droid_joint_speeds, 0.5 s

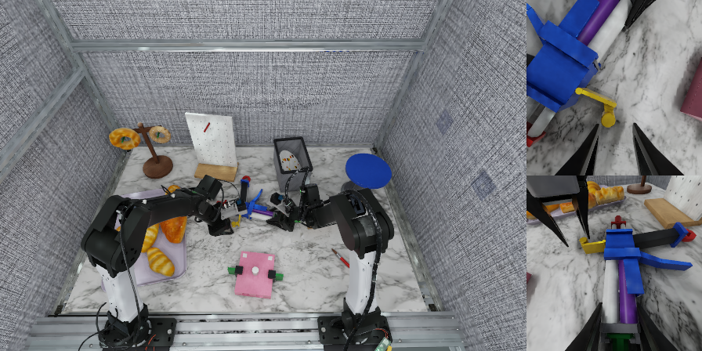R joints 15 116 49 19 -48 -40, 368 -78 21, 24 83 -50, 96 -28 0, 41. L joints -27 109 65 -28 21 41, 322 72 27, 8 -45 -89, -95 -30 7, 41. Camera -128 -44 878, 63 -1 -78, -1 -100 0

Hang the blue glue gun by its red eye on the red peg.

[0.00, 0.00, 0.00, 0.00, 0.00, 0.00, 1.00, -0.08, 0.11, 0.49, -0.29, -0.31, -0.72, 0.46]
